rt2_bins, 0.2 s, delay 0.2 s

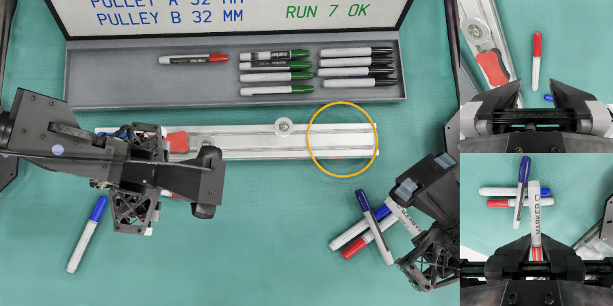R -151 -294 86, 0 -2 -100, 58 -81 2, 12. L -62 126 83, 0 -2 -100, -99 12 0, 45. Camera -130 1 681, 20 0 -98, 0 -100 -1

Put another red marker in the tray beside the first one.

0 128 128 128 128 128 128 255 128 128 128 127 128 129 79
